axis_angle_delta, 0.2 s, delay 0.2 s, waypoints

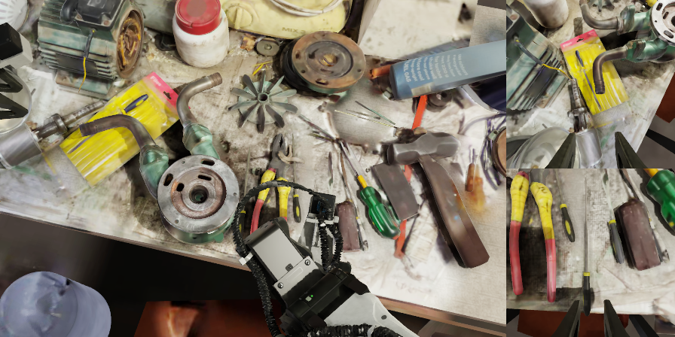R 249 -84 37, 47 0 -88, 3 -100 2, 23. L 349 355 165, 30 -50 -81, -85 -53 1, 37. Camera 72 -44 806, 37 9 -93, 23 -97 0

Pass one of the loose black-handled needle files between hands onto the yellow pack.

right position: 0.3 0.5 -0.8; rotation: 0.60 -0.71 -0.36 0.9; gripper: 2.2
left position: -0.1 0.0 0.0; rotation: 0.58 0.46 0.67 0.8; gripper: 3.6
